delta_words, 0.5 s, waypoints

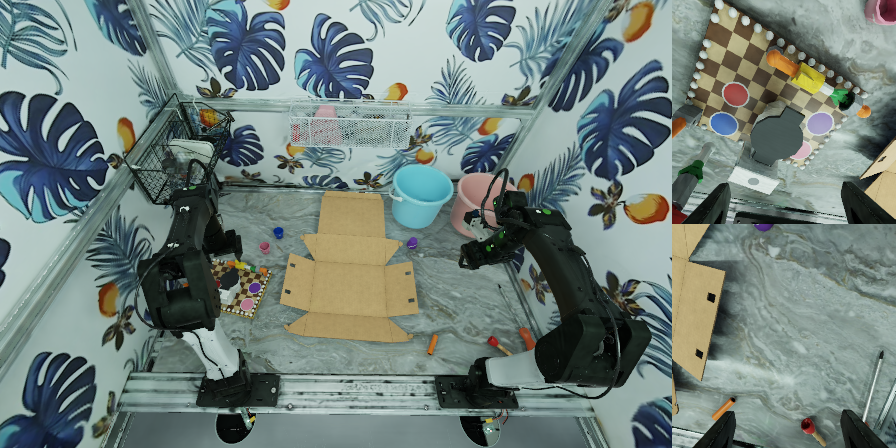R 403 648 422, -7 97 23, 97 1 25, 71. L -298 694 438, 2 100 -4, 95 -1 30, 73. Camera 854, 2 76 64, 100 -3 0

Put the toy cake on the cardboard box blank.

R left 1 tipaway 0 close 1 L left 11 down 18 near 8 tipaway 12 ccw 1 tipleft 4 close 1
